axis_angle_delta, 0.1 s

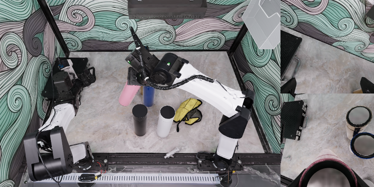R 268 70 299, 53 34 -78, 15 -94 -31, 64. L 371 327 216, 95 -14 -28, 0 -88 47, 99. Camera -176 46 858, 55 1 -83, 1 -100 -1

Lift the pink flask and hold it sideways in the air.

right position: 1.1 -0.4 7.2; rotation: 0.97 -0.24 0.00 22.8; gripper: 4.8
left position: -1.9 -2.7 6.4; rotation: -0.77 -0.26 -0.58 19.3
